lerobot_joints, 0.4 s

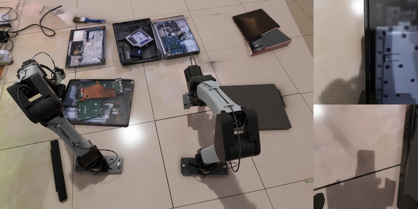R joints 13 83 53 -51 18 8, 273 -223 82, 22 -26 -94, 2 -96 28, 92. L joints 39 115 84 -52 7 44, 325 468 44, 17 -2 -99, -10 -100 0, 5. Camera -146 -41 847, 47 2 -88, 2 -100 -1
{"right_j1.pos": 12.6, "right_j2.pos": 82.5, "right_j3.pos": 53.4, "right_j4.pos": -51.2, "right_j5.pos": 17.9, "right_j6.pos": 8.0, "right_grip.pos": 100, "left_j1.pos": 39.0, "left_j2.pos": 115.1, "left_j3.pos": 84.3, "left_j4.pos": -52.2, "left_j5.pos": 6.9, "left_j6.pos": 44.2, "left_grip.pos": 5}

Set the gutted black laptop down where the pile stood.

{"right_j1.pos": 34.3, "right_j2.pos": 99.6, "right_j3.pos": 72.8, "right_j4.pos": -58.7, "right_j5.pos": 13.8, "right_j6.pos": 37.3, "right_grip.pos": 33, "left_j1.pos": 38.8, "left_j2.pos": 116.0, "left_j3.pos": 85.2, "left_j4.pos": -53.6, "left_j5.pos": 6.6, "left_j6.pos": 44.1, "left_grip.pos": 0}
